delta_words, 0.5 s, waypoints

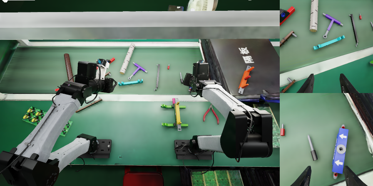R 300 684 367, 19 80 57, 94 2 -33, 58. L -156 591 301, 35 79 51, 94 -25 -25, 45. Camera 773, -1 92 38, 100 2 0

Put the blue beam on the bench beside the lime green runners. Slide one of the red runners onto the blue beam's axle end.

R right 27 down 21 near 3 tipnear 7 cw 12 tipleft 2 open 1 L left 46 down 29 away 58 tipaway 11 cw 11 tipright 1 open 1
